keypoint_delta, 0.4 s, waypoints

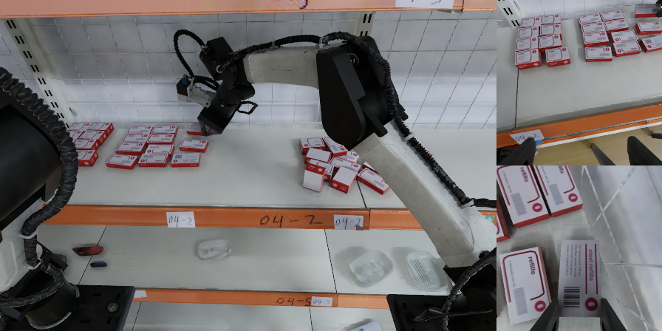R -114 436 635, -46 83 32, 38 -14 92, 35. L -406 336 360, 16 65 74, 98 -1 -21, 80. Camera 473, -2 67 74, 100 3 0

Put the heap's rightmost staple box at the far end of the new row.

R491502497509501508498505484 L500500500504500499496500501
